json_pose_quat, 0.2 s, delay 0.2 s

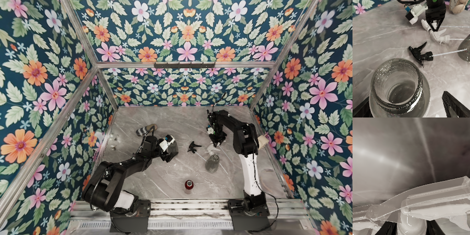R 374 -217 14, -29 -13 -95, 42 -91 -1, 33. L 303 94 105, 48 -72 -50, -82 -57 3, 86. Camera -113 69 903, 64 0 -77, -1 -100 0
{"right": {"position": [0.374, -0.217, 0.014], "rotation": [0.031, 0.964, 0.215, -0.156], "gripper": 0.033}, "left": {"position": [0.303, 0.094, 0.105], "rotation": [0.245, 0.769, -0.396, 0.438], "gripper": 0.086}}

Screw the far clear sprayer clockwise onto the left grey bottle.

{"right": {"position": [0.376, -0.218, 0.014], "rotation": [0.032, 0.966, 0.210, -0.147], "gripper": 0.022}, "left": {"position": [0.313, 0.094, 0.114], "rotation": [0.235, 0.770, -0.388, 0.449], "gripper": 0.057}}
